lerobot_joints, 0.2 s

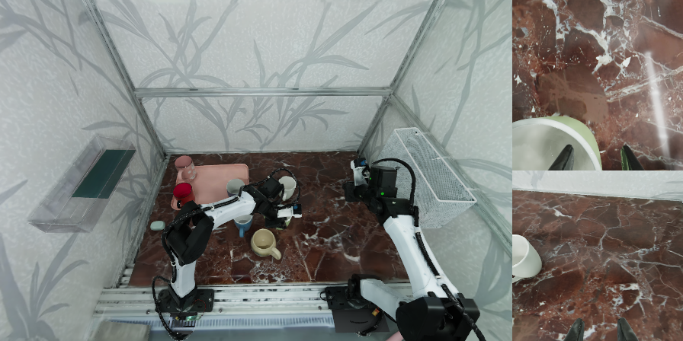R joints -3 62 58 -35 -7 -6, 332 -304 242, 76 7 -64, 10 -100 0, 23. L joints -45 109 80 -35 24 43, 257 -67 95, -6 -57 -82, -100 10 0, 35. Camera -128 51 889, 64 -1 -77, -2 -100 0
{"right_j1.pos": -3.3, "right_j2.pos": 61.9, "right_j3.pos": 58.5, "right_j4.pos": -35.3, "right_j5.pos": -6.7, "right_j6.pos": -6.0, "right_grip.pos": 24, "left_j1.pos": -45.2, "left_j2.pos": 109.2, "left_j3.pos": 80.0, "left_j4.pos": -35.3, "left_j5.pos": 24.4, "left_j6.pos": 43.1, "left_grip.pos": 36}

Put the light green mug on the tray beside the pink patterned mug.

{"right_j1.pos": -3.3, "right_j2.pos": 61.9, "right_j3.pos": 58.5, "right_j4.pos": -35.3, "right_j5.pos": -6.7, "right_j6.pos": -6.0, "right_grip.pos": 25, "left_j1.pos": -45.2, "left_j2.pos": 109.1, "left_j3.pos": 79.8, "left_j4.pos": -35.4, "left_j5.pos": 25.2, "left_j6.pos": 43.9, "left_grip.pos": 31}
